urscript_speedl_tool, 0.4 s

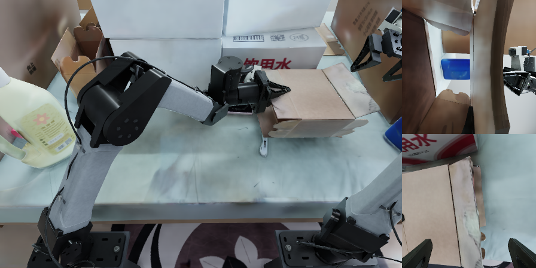R 417 318 437, -20 93 32, 97 24 -8, 92. L 230 386 450, 99 3 16, 2 -100 3, 2. Camera 558, 0 79 61, 100 0 0

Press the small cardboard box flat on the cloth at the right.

speedl(in_tool([-0.004, 0.039, -0.001, -0.19, 0.01, -0.14]), a=5) # right
rq_move(0) # right
speedl(in_tool([-0.014, -0.037, 0.156, 0.00, -0.03, 0.00]), a=5) # left
rq_move(255) # left
